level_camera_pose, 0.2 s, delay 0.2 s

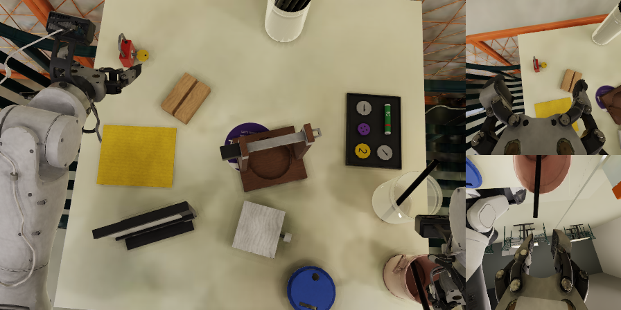R 349 691 -95, 12 84 -53, 99 -14 -1, 35. L -241 720 356, 17 59 79, 98 1 -21, 120. Camera 915, 0 97 23, 100 0 0
R587673226512584447599486499035 L440680339517559579598501479120

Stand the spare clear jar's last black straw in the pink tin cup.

R587666234510585449599485496036
